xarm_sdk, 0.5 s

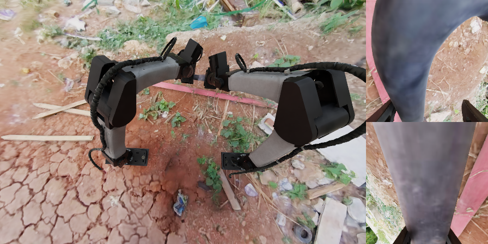R 459 -114 153, 62 12 -78, -79 6 -61, 37. L 474 -15 174, 56 -21 -80, 81 -7 58, 71. Camera 65 11 683, 23 1 -97, 4 -100 0
right.set_servo_cartesian([459.5, -114.1, 153.4, -141.7, 7.8, -88.4])
right.set_gripper_position(339)
left.set_servo_cartesian([474.0, -15.0, 174.5, 144.0, 7.3, 79.7])
left.set_gripper_position(648)

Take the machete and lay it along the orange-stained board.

right.set_servo_cartesian([461.8, -113.6, 157.6, -140.9, 7.9, -87.6])
right.set_gripper_position(0)
left.set_servo_cartesian([472.1, -15.0, 170.6, 144.5, 7.1, 79.4])
left.set_gripper_position(776)
